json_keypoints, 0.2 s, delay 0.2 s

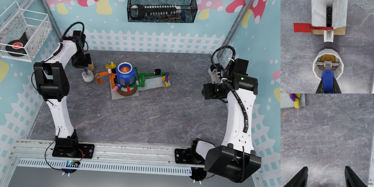R 238 -336 230, 48 7 -87, 14 -99 0, 54. L 460 329 120, 26 11 -96, 30 -95 -2, 12. Camera -198 -32 845, 56 2 -83, 5 -100 1
{"right": {"points": [179.7, -344.7, 334.7, 232.3, -299.6, 230.0, 242.9, -372.7, 229.9]}, "left": {"points": [428.6, 316.3, 234.8, 465.1, 314.1, 119.4, 455.5, 344.4, 120.1]}}

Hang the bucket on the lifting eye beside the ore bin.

{"right": {"points": [179.6, -344.7, 334.7, 232.2, -299.1, 230.0, 242.9, -373.4, 229.9]}, "left": {"points": [432.7, 318.4, 238.1, 468.7, 321.8, 123.2, 462.3, 340.8, 123.5]}}
